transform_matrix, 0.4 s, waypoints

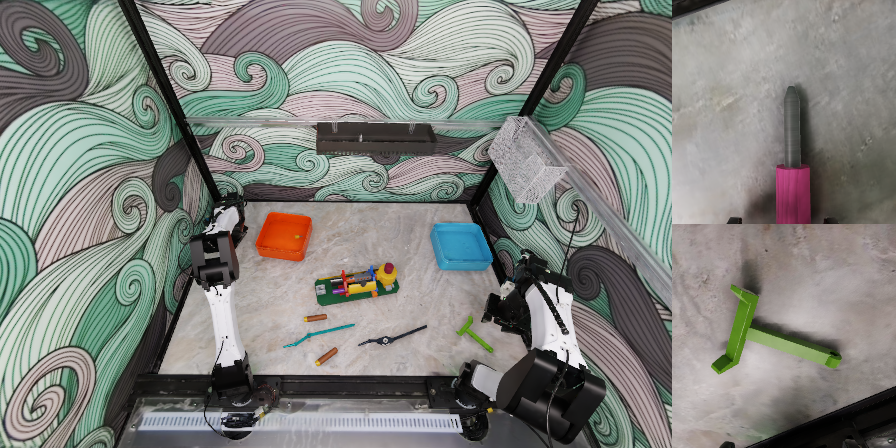R 152 -390 125, 0 0 -100, -49 -87 0, 50. L 494 459 18, 10 36 -93, 95 -31 -2, 38. Camera -135 54 887, 65 0 -76, 1 -100 1
right matrix: 0.873 -0.488 0.004 0.152 -0.488 -0.873 -0.004 -0.390 0.006 0.001 -1.000 0.125; gripper: 0.050
left matrix: 0.298 0.949 0.101 0.494 0.878 -0.314 0.361 0.459 0.374 -0.019 -0.927 0.018; gripper: 0.038

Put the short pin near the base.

right matrix: 0.872 -0.490 0.004 0.152 -0.490 -0.872 -0.002 -0.390 0.004 0.000 -1.000 0.125
left matrix: 0.295 0.949 0.113 0.498 0.877 -0.316 0.362 0.463 0.380 -0.008 -0.925 0.013
